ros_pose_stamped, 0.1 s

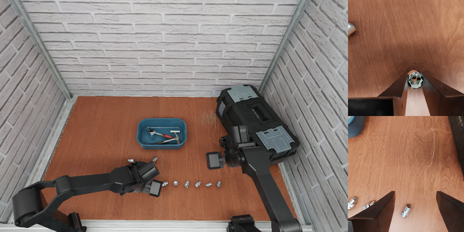R 251 -274 154, 43 5 -90, 12 -99 0, 48. L 197 70 22, 35 -8 -93, -25 -97 0, 12. Camera -115 -58 883, 63 -1 -78, 0 -100 1
right_pose: {position: {x: 0.2507, y: -0.2737, z: 0.1539}, orientation: {x: -0.973, y: -0.060, z: -0.221, w: 0.014}}
right_gripper: {position: 0.0475}
left_pose: {position: {x: 0.1968, y: 0.0697, z: 0.0216}, orientation: {x: 0.976, y: -0.122, z: 0.181, w: 0.020}}
left_gripper: {position: 0.0124}

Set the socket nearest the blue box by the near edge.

right_pose: {position: {x: 0.2507, y: -0.2737, z: 0.1542}, orientation: {x: -0.973, y: -0.060, z: -0.222, w: 0.014}}
right_gripper: {position: 0.0495}
left_pose: {position: {x: 0.1967, y: 0.0699, z: 0.0175}, orientation: {x: 0.976, y: -0.122, z: 0.181, w: 0.020}}
left_gripper: {position: 0.0244}
